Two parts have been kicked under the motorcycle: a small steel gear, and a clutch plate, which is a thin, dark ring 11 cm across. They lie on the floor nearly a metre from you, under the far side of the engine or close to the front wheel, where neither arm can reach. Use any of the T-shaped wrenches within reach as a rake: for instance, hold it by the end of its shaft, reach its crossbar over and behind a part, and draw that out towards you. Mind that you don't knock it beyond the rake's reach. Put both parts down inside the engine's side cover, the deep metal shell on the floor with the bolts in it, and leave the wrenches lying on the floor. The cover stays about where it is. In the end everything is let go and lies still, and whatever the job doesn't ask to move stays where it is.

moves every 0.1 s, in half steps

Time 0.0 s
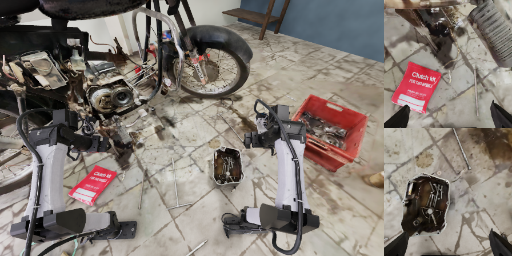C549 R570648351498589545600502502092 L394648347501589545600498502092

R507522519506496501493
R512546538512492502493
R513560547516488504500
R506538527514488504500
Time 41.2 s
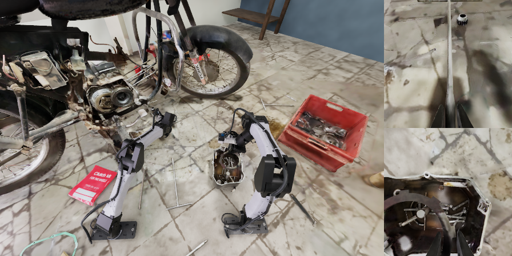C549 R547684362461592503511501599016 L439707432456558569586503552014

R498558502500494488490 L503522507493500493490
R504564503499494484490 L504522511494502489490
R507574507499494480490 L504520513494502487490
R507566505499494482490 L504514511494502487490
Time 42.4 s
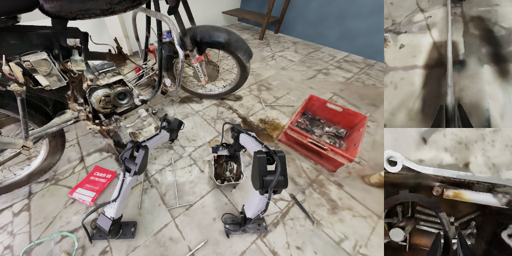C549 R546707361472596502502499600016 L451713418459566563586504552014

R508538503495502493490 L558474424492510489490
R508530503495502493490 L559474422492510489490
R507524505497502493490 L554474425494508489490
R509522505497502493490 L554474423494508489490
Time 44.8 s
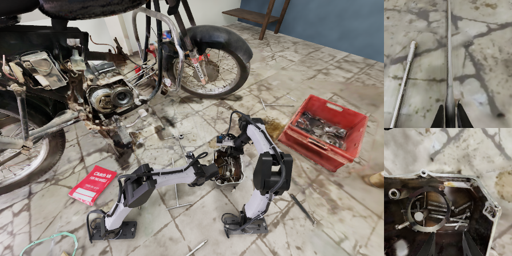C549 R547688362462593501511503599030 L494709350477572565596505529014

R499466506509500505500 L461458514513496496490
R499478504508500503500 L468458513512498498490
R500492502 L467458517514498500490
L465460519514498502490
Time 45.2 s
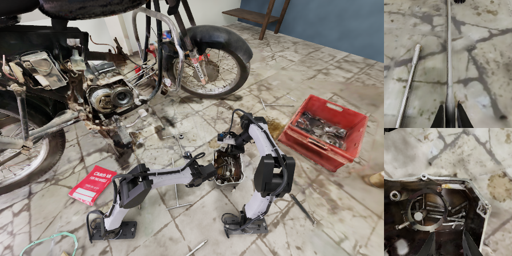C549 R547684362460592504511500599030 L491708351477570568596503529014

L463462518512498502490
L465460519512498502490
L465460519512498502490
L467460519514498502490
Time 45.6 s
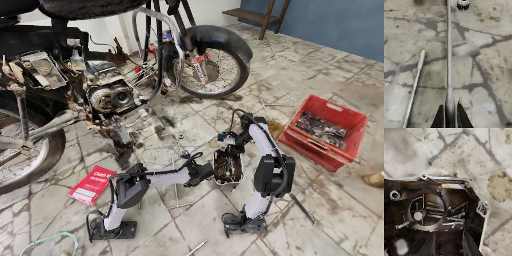C549 R547684362460592505511500599030 L488707352476568570595503530014

L467462517512498502490
L472464514510498502490
L478466511508500501490
L482468509508500501490
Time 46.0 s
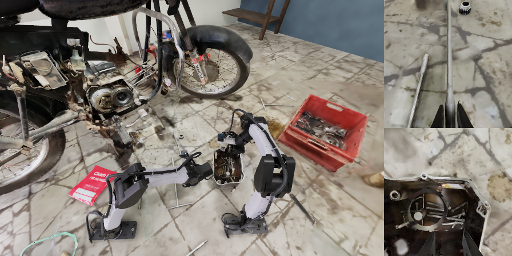C549 R547684362460592505511500599030 L487706353476566571595503530014

L482470509508498501490
L482470509508498499490
L484472510506498499490
L489482506
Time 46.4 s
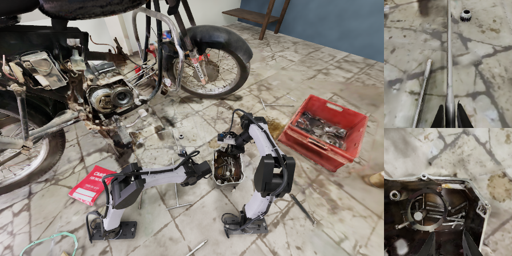C549 R547684362460592505511500599030 L485702354476564573595502530014

L495494503
L498504498
L500506498
L500506498
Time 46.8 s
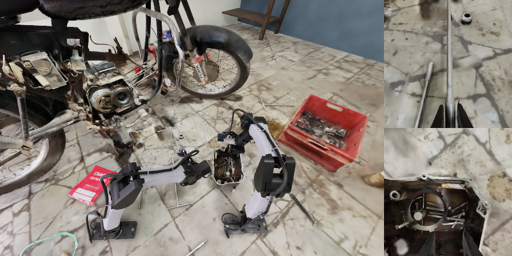C549 R547684362460592504511500599030 L485701354476564573595502530014

L502504498
L502504498
L502504498
L502504498
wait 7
R479500515500508502507 L471510502500502500490
R459500530501516504507 L443516505502504500490
R452500537501520504500 L429512503501506504490
R439500539499522506508 L422498508501506504490
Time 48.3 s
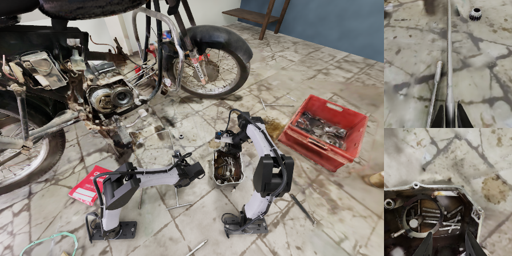C549 R543684366460591509517498599038 L477706355477564574596501529014

R436502545497526506508 L422496508503508505490
R443504544497524506500 L428498505503508507490
R440506549495528505507 L424504504501508508490
R438506557497530506506 L422508504501510506490
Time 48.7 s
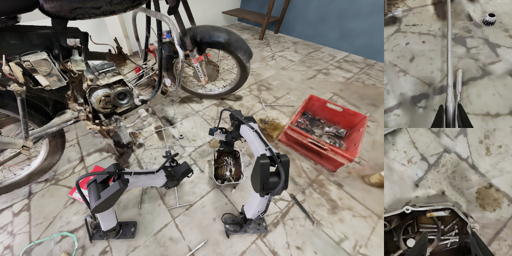C549 R535684371459590514528497596048 L465708356479561576596500527014

R441506554497526506500 L431506503501510506490
R439510553497528506505 L429510503501510506490
R434512561499530506506 L429518503501510506490
R441512552499526504500 L439516501497510508490
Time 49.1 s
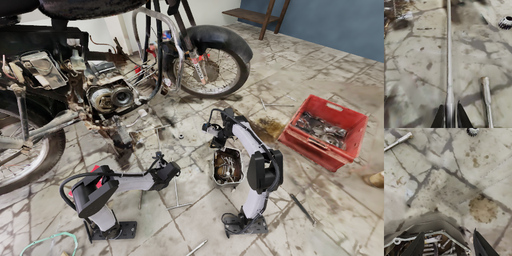C549 R526685378459589520539497592054 L452711357480559578597500525014

R439518551497528504500 L462528498495510507490
R434522559499530504500 L484538500498510502490
R443518552499524504500 L494532499498508502490
R442524550497526506506 L492544497495504505490
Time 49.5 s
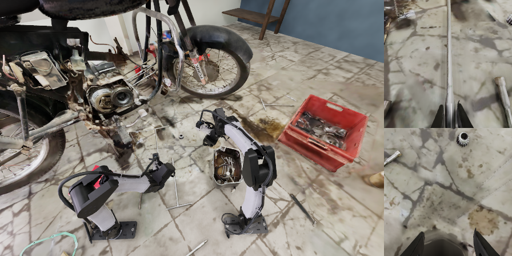C549 R518688384460588525549498587056 L449714357482558579597500523014

R436526559499528506506 L497556495493504505490
R444522550499524504500 L495550495493502503490
R440530547497524504500 L493534493493502503490
R437530555501528504500 L496516497
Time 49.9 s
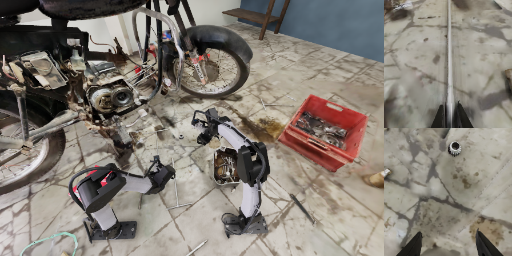C549 R510691390462587530559498581060 L448719357481559578598502522014

R444524550503524505500 L500510500
R442534546499524504500 L498510500498502500522
R437538553501526504500 L498510500498502500522
R444532548501522504500 L496512497496502501516
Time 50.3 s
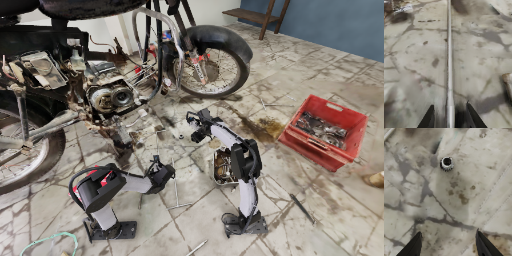C549 R502696396464586535567498574060 L449719358481558580597500523034

R447536540500522502500 L498488490493504503500
R447530544501522504500 L500456488493504503500
R442530550505522505500 L507426491
R438538547503524505500 L524402490504506488505
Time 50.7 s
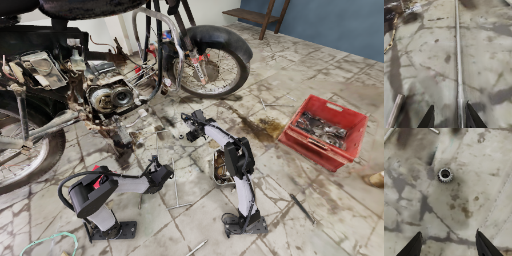C549 R496700402465586539574499568060 L445715354477561576597509522035

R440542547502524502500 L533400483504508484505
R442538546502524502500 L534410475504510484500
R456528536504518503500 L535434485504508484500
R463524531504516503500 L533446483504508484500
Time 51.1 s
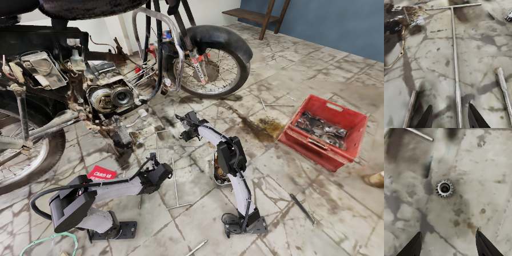C549 R490705406469586541580500560060 L446704350481561577598508518039

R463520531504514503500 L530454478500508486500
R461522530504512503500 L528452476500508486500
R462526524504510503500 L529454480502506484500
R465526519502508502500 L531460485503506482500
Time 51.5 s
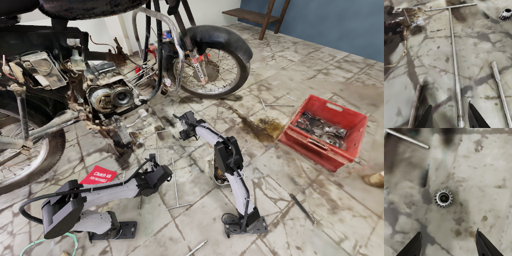C549 R487706409470585544583500556060 L447700346483562576599508515039

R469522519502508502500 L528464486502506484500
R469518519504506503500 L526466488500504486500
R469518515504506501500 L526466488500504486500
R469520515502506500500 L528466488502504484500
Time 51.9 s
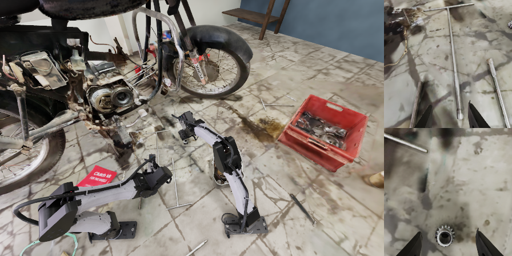C549 R485707411471584545584500554060 L447698344485563576599508513039

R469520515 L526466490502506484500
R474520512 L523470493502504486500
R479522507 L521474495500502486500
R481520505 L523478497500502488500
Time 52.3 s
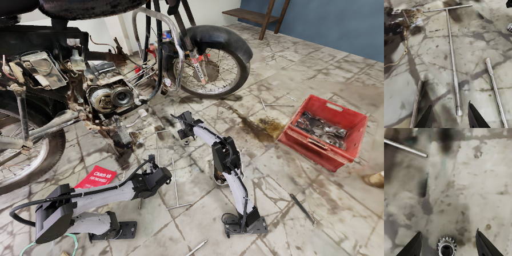C549 R484707412471584546585500553060 L447697343486563577599507513039

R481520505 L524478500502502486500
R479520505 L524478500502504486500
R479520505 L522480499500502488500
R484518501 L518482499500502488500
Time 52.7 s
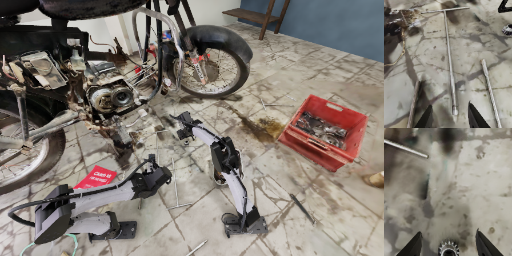C549 R483709412471584546585500553060 L449695343488563577599504512039

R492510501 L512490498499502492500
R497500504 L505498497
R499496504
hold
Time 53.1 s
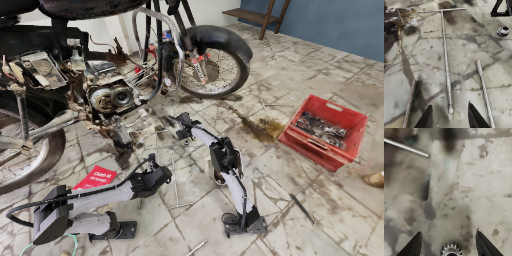C549 R482710412472584546585500552060 L450694343490563577599501512039

hold
hold
R520502477498502500500
R538506453494502497500
R555506434491504495500
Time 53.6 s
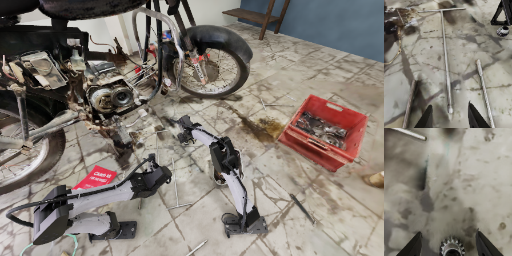C549 R485716407474587542585500552060 L450694343491563577599501511039

R541498456
R523500479506502503500
R516514488
R516528486
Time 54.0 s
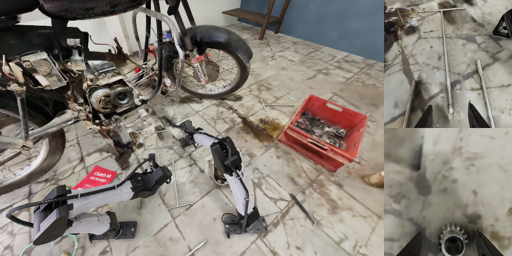C549 R487720404474587543586500552060 L450694343491563577599501511039

R514526490
R512532490
R514528488
R514524486
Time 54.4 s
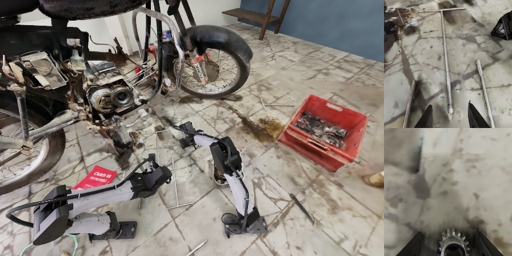C549 R486721405473585545586500552060 L450694343491563577599501511039

R517524484495500495500
R517524484495500495500
R517524484495500495460
R517524484495500495460
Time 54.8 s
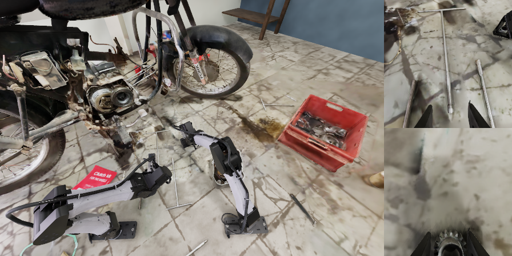C549 R486721405472584546586500552037 L450694343491563577599501511039

R519524483493500495461
R519524483493502495465
R517522484493502495465
R517522484493500495465
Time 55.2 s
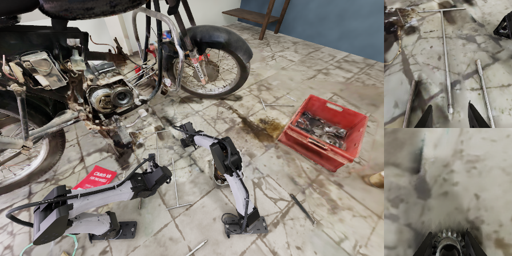C549 R486721405472584546586500552036 L450694343491563577599501511039

R517484484493500495490
R517446484493500495490
R514408490495500495490
R501372508
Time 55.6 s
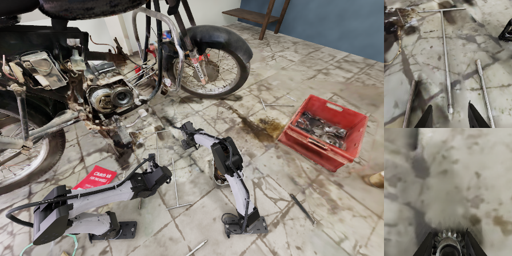C549 R490721399478591536586500551036 L450694343491563577599501511039

R490374527513500508490
R482382538522500514490
R485402532520500513490
R490412527519500511490
